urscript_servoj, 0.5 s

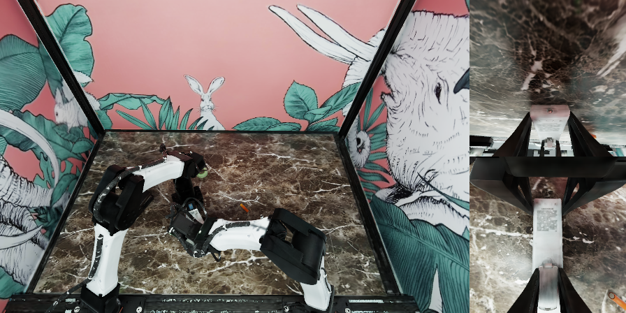R joints 67 111 68 -25 20 41, 220 60 36, 45 18 -87, 37 -93 0, 23. L joints -28 126 92 -65 10 -50, 314 99 19, -24 -9 -97, 38 -93 -1, 48. Camera -122 -56 882, 63 0 -77, 0 -100 1
servoj([1.1620, 1.9457, 1.1928, -0.4382, 0.3499, 0.7131]) # right
rq_move(190) # right
servoj([-0.4829, 2.2020, 1.6056, -1.1347, 0.1787, -0.8647]) # left
rq_move(122) # left

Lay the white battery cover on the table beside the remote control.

servoj([1.1506, 1.9126, 1.1696, -0.3884, 0.3731, 0.7005]) # right
rq_move(206) # right
servoj([-0.4873, 2.1953, 1.5862, -1.1072, 0.1643, -0.8601]) # left
rq_move(152) # left
